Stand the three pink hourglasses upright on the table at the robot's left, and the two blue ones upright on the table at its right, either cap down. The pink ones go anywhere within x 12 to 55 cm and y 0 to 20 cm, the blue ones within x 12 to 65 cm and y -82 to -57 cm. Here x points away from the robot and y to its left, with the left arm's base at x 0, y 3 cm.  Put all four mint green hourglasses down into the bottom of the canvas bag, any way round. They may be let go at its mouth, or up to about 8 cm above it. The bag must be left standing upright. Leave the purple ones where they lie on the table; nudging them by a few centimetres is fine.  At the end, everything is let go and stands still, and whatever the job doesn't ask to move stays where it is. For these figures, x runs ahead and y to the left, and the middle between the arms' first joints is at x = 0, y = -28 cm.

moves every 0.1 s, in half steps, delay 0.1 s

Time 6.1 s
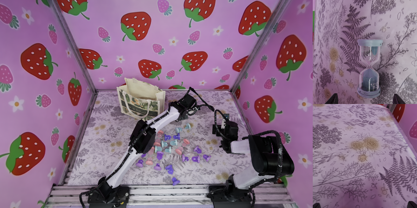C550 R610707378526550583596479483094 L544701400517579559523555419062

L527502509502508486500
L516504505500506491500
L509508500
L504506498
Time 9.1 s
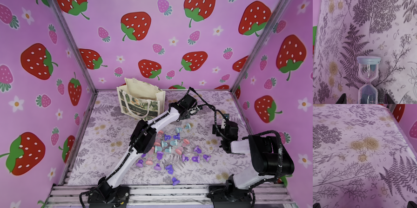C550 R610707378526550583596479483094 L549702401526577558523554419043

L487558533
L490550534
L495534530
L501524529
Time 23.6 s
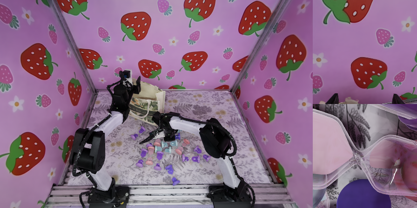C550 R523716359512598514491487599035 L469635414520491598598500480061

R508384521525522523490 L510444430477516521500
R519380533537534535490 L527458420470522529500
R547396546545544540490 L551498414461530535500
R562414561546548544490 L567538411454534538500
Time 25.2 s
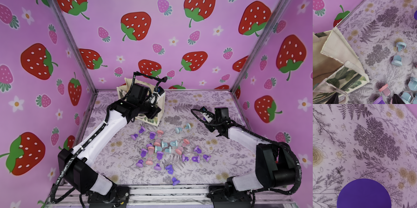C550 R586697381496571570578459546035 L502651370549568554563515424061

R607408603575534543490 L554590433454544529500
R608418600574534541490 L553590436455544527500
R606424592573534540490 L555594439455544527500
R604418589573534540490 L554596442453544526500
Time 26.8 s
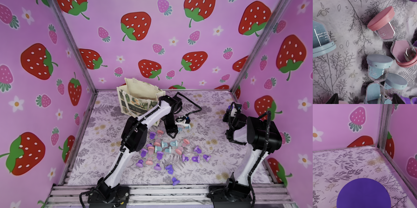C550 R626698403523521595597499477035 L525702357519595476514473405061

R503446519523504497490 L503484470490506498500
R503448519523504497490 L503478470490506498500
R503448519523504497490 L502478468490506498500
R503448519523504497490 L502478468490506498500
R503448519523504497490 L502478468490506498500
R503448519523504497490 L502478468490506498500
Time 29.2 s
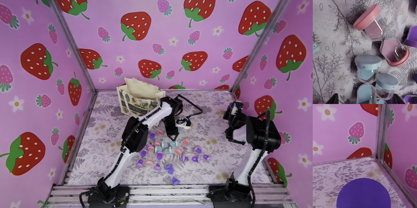C550 R627693405525512596597501474035 L526702353519594470512468406061

R499490503 L500490500
R499492503 L500496500
R499492503
R499492503
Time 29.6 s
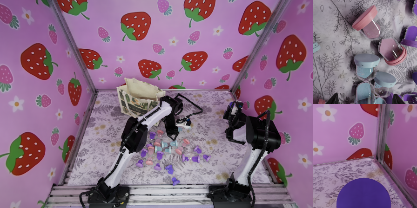C550 R627692405525512596597501474035 L526701353519594471511468406061

R501492502
R501508502 L504518494500502500488
R501524502 L508534489500504500488
R501542502 L510552484500504500492
R500548500 L513562485
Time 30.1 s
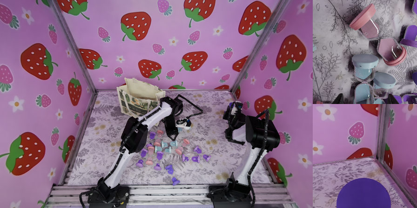C550 R627695405525512596597501474035 L526702351519594470510468406050

R500540500 L511562490
R501528502507500496490 L511556495504500496500
R501516502507500496490 L511548499506500495500
R501510502507500496490 L511542499506498495500
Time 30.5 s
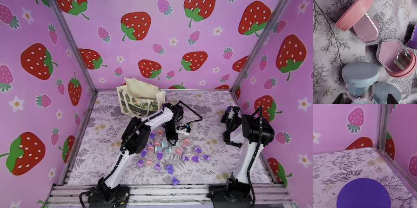C550 R627704405525513596597501474035 L526711348517593468509466406049

R500510500 L512534501504498496500
R500512500 L510530502
R499514498 L509520504
R500514496 L504518503
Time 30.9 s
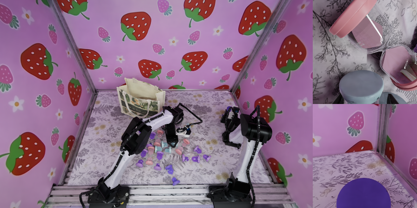C550 R627704405525509596597501474035 L527715347518594470507468405049

R500514496 L502510504
R498514496 L501504502
R498514496 L499504503
R500514496 L499504503
R500514496 L501506502
R498514496 L501504502
R498514496 L501504502
R498514496 L499504503
R500514496 L499504503
R498514496 L501504502
R498514496 L501504502
R500514496 L499504503
R500514496 L499506503
R500514496 L500506500
R500514496 L500506500
R498514496 L498506501
R498514496 L498506501
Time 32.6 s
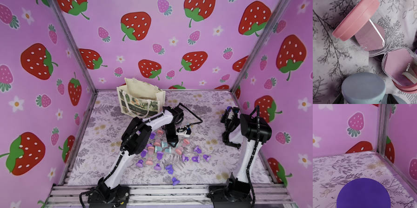C550 R627704405526508596597501474035 L527715348519594470507469405049

R498514496 L498506501
R498514496 L498506501
R500514496 L499506503
R500514496 L499506503
R500512496 L500506500
R498512496 L498506501
R498512496 L500506500
R498512496 L498506501
R498514496 L500504500
R500512496 L500506500
R500498496496500500527 L500506500500498500460
R498484496496500500527 L498506501500498500460
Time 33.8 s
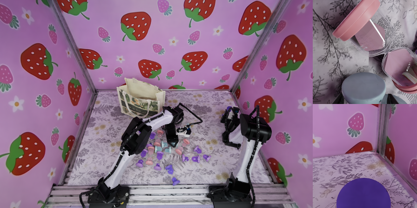C550 R627704405526508596597500474036 L527715348519594470507469405042

R498486496496500500524 L498506501498498501466
R499478498 L498506501498498501465
R500454496 L498484501498498501465
R498434492 L498464501
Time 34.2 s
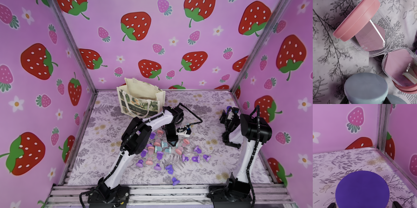C550 R627706405525512596597500474061 L527715348519594470507469405035

R492410466 L499434503504494498490
R484398441 L498412501506490495490
R474414426488496499500 L487400504516480488490
R468432427475492499500 L479396512524472481490
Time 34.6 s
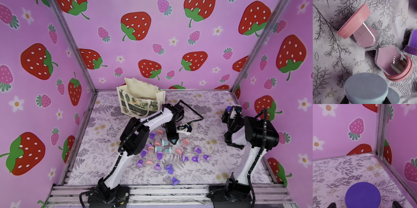C550 R625695399526511596597500474061 L528707348522594473508471405035

R446456427459488498500 L466394521530464476490
R425488421445484498500 L461398539534460474490
R399524409434480497500 L453396559538458472490
R393546397428482498500 L449392568539456471490
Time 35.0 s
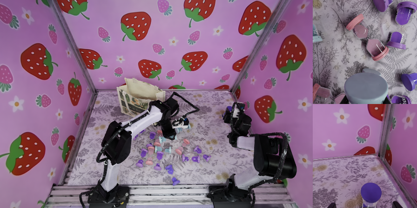C550 R616680389520520596598495480061 L522687347536593489519482404035

R391560384423486498500 L443388569540458473490
R394562376423488498500 L441384570540458473490
R398556376425492497500 L439382575540458473490
R404538378431494496500 L438384578538458472490
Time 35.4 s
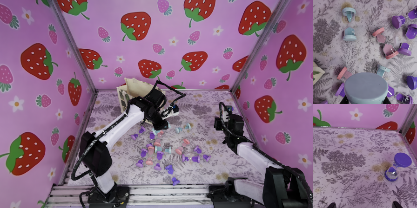C550 R595683375508548587599490496061 L512668354549586514536495407035

R408528378435496494500 L438386582538458472490
R414524375438498493500 L438384587539460471490
R420520375443498493500 L442378594541460471490
R422518375445500492500 L445368601545460469490
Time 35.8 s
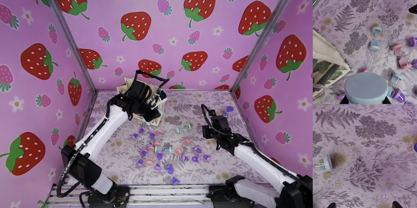C550 R574686359500571570599489512061 L501651362555575537553503415035

R426520378445500489500 L449362608548460467490
R426518378447500488500 L451362612550460466490
R427514380449502487500 L452374615552462465490
R428510382451504486500 L452382620554462464490
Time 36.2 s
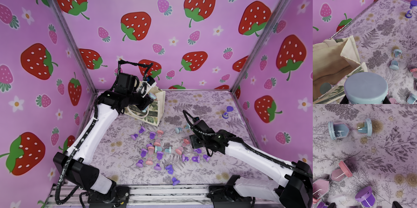C550 R556688342497587550596489525061 L493636375555560558568507427035

R425508385449506487500 L456400622556462463490
R423510382447506488500 L459416623556462463490
R422510383445504489500 L463444619554462464490
R422510380443500488500 L464452616557462463490
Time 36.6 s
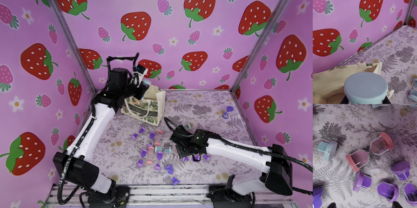C550 R538690327500595530594490532061 L487626389552539576580509440035

R432510391440498487500 L467462613559460462490
R440512398440496487500 L466464606561460461490
R467512420442494486500 L470462588559462462490
R488510435446494486500 L472456570556466463490
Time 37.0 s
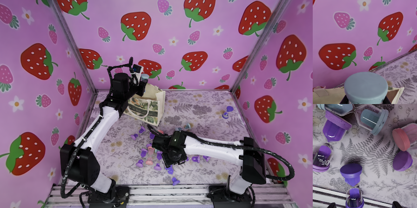C550 R522694314503600505592495538061 L484629401545518588588506454035

R510516453459494489500 L475448548551470468490
R518522464471496492500 L477446534547472472490
R524522477480498492500 L482452522539478476490
R523524484485500492500 L487464518530482480490
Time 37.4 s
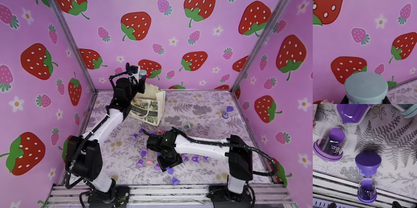C550 R519698308505599489591500542061 L482627407535499594594503465035

R521516488490500494500 L486474516522486487490
R520506490491502496500 L487482515517488489490
R520498490493502495500 L489490514513490491490
R520496490493502495500 L491496513512492492490
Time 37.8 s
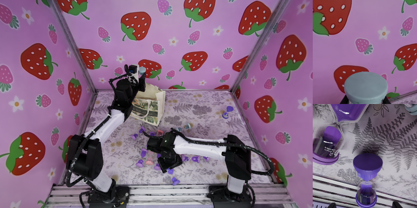C550 R519701307506599487591500542061 L481623408532490594595502468035

R521496492493502495500 L491500513510492493490
R521496492493502495500 L492502515508492494490
R522496491492502493500 L492502515508492494490
R522494491492502493500 L492500515508492494490
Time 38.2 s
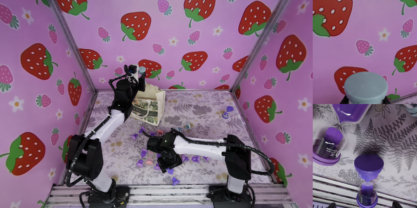C550 R519701307506599488591500542061 L481623408531489594595501469035

R522494491492502493500 L492500515508492494490
R522494491492502493500 L494500514508492494490
R522494491492502493500 L492500515508492494490
R522494491492500493500 L494500514508494494490
R522496491494500492500 L494500514508494494490
R520496490495500494500 L494500514508494494490
R516496492496500496500 L492500515508492494490
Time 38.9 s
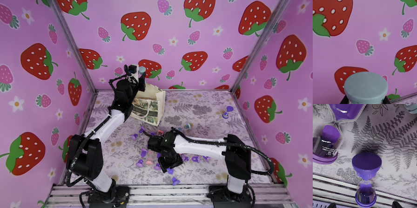C550 R520701307507599486591500542061 L481623408531489594595501469035

R514496493 L494500514508494494490
R514496493 L492498511508494494490
R514496493 L493492508509494496490
R514496493 L492490506509494496490
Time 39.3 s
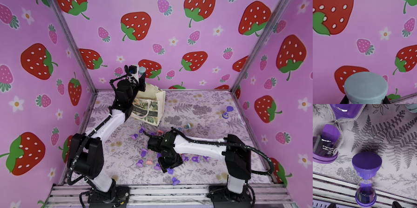C550 R520701307506599486591500542061 L481624408531489595595501469035

R514496493 L492492506509494496490
R513496494 L494492505509494496490
R509496496 L494492505509494496490
R505496497 L494492505507494496490
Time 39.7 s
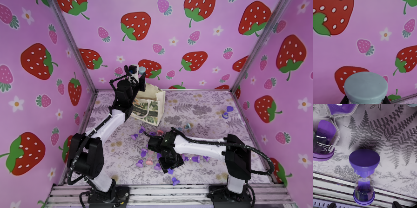C550 R521701306508598484591499542061 L481624408530489595595501470035

R504496498 L495492507507496496490
R503496501 L495492507507496496490
R503496501 L495492507507496496490
R500496500 L494492505507496496490
R500496500 L495492507507496496490
R500494500 L494494505507496496490
R500494500 L494494505507496496490
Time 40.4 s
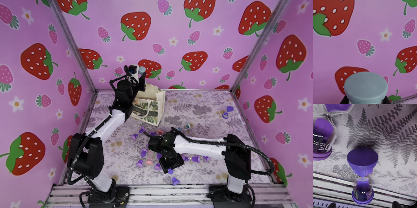C550 R522701306509598484591499542061 L481624409530489595595501470035

R500494500 L494494505507496496490
R500494500 L494496505505496497490
R500494500 L494498505505496497490
R500496500 L494498505505496497490
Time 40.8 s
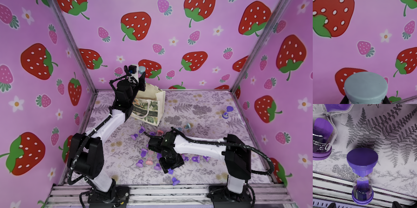C550 R522701306509598484591498542061 L481623409530488595595501470035

R500496500 L494498505505496497490
R498512501501502502488 L495512507505496497490
R497530499501502502488 L495524507505496497490
R496548500501504502493 L495536507503496496490
R487558502502504504500 L494540505503496496490
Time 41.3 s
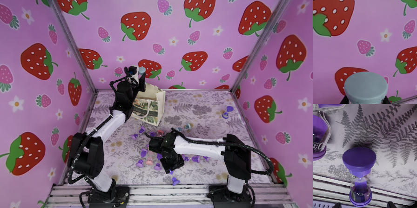C550 R523703306511598483591497542050 L481626409530488595595501470035

R482560504503504505500 L494532505505496497490
R481562507503504505500 L493526504509496496490
R483558506503504505500 L493516504509496496490
R483554506 L493512504509496496490
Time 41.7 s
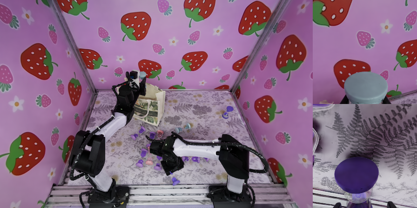C550 R524711305510598483591498542050 L481633409530490595595500470035

R483544506 L493502504509496496490
R483538506 L493498504509496496490
R485528505 L493498504507496496490
R487522504 L493498504507496496490
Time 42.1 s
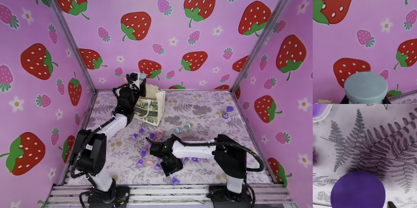C550 R523715306509598484591499541050 L481635409530488595595500470035

R490512503 L493498504505496497490
R492506502 L493500504505496497490
R494506501 L493500504505496497490
R494506501 L493500504505496497490
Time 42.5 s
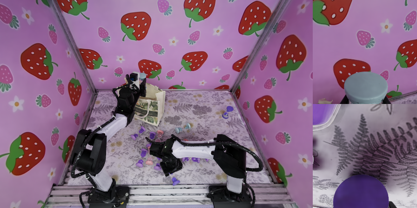C550 R522716306508598484591499541050 L481634409530488595595500470035

R494506501 L493500504505496497490
R494506501 L493500504504496498490
R494506501 L493500504504496498490
R494506501 L493500504504496498490
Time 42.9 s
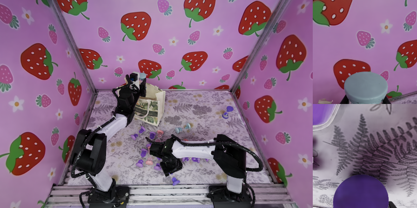C550 R522716306508598484591499541050 L481634409530487595595500470035

R495506503 L493500504504496498490
R495504503 L493500504504496498490
R493502504 L493500504504496498490
R492500502 L494500505504496498490
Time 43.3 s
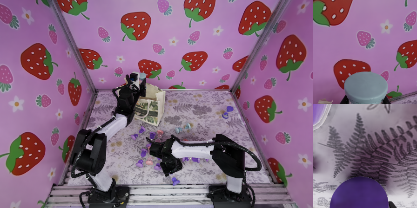C550 R522717306509598484592498540050 L481634409530487595595500470035

R493500504 L496502504
R493500504
R492500502
R492500502
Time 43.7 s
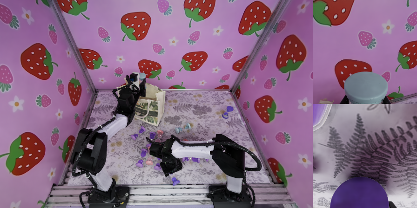C550 R522717306509598484592498540050 L480635409529486595596500471035

R493500504
R493500504
R493500504
R493500504
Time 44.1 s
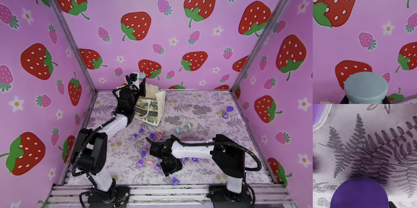C550 R522717306509598484592498540050 L480634409528485595596500471035

R492500502
R492498502
R495498503
R495498503
R496498502
R496498502
R496498502
R495498503500498500460 L500500500500500500527
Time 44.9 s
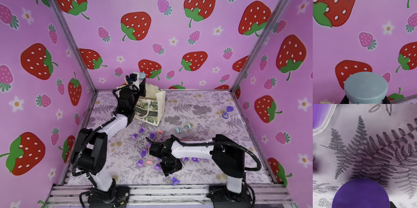C550 R522717306509598484592499540050 L480634409528485595596500471035

R496498502500498500460 L500500500500500500527
R496498502500498500465 L500500500500500500525
R500498500500500500465 L500504500
R500498500500500500465 L500506500
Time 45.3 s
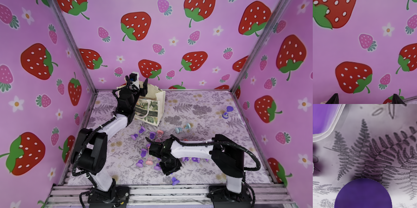C550 R521717306508598484592499540035 L480634409528484595596500472061

L500506500
L500506500
L500506500
R500478500 L500486496
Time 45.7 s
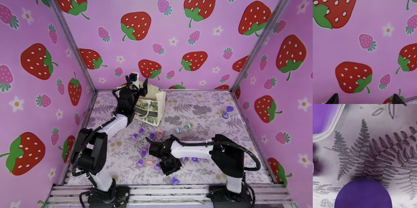C550 R521717306508598484592499540035 L480634409528484595596500472061

R500458500 L499468494
R503430501505500502490 L494456474493504508500
R509408500510502502490 L490438453491508513500
R526400516525504505490 L497436432486516525500
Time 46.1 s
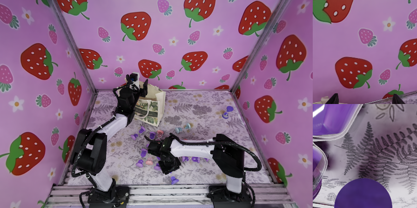C550 R520713307508598484592499539035 L480635408529490595596500471061

R542402535539508507490 L507450425482522536500
R567416563552512505490 L522490422473526545500
R590432583555514504490 L532530421465530551500
R605446604557514503490 L542558414462530554500
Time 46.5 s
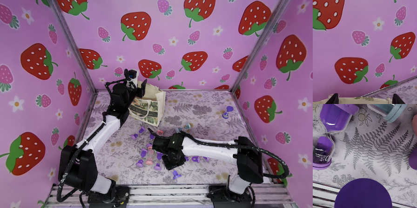C550 R524699311500600500593500536035 L480627398537501593593510464061

R608450623558514505490 L548566407462532554500
R603452632560510508490 L555564399464534554500
R598454634560506508490 L553560395466534553500
R594458634561504506490 L548558398468532552500
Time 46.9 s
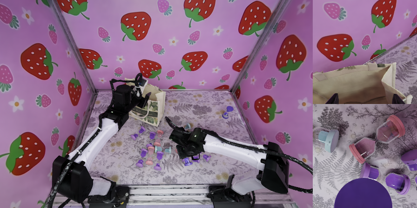C550 R541692328498597523597496525035 L487638386545529584582523448061

R590460636561504506490 L543562398469532551500
R586462638561502506490 L537564403469530551500
R586460641561504506490 L533566405469528551500
R585460643563502505490 L532566411471528550500
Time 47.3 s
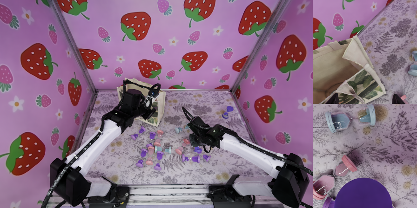C550 R558690345498590543598494517035 L497649372549553569565530430061

R581458645563502505490 L532574415469526549500
R580458643565502506490 L529588423468526552500
R575454646566500507490 L525592425466526553500
R573456647568498506490 L525588429468528552500
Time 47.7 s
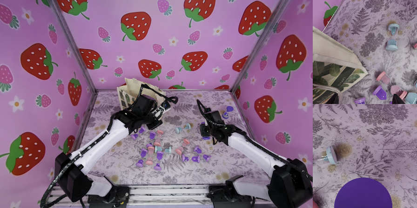C550 R575690364502579562599492507035 L504661359544573552547531417061

R574458649570498506490 L523582430469528549500
R574456649574498506490 L523580433469528549500
R574448649579500506490 L521580434468528547500
R570440641583502506490 L519576439466528548500
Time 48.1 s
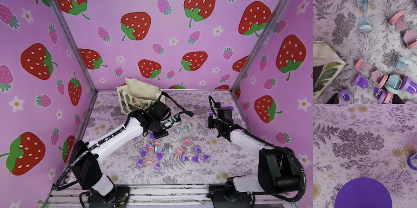C550 R590693383504564577600494500035 L511675350531589533528525407061

R565432631585502505490 L515574441466530548500
R545430600582502504490 L509566446466530548500
R528428575580504503490 L504562449466532548500
R510432547568502502490 L493546459469530545500
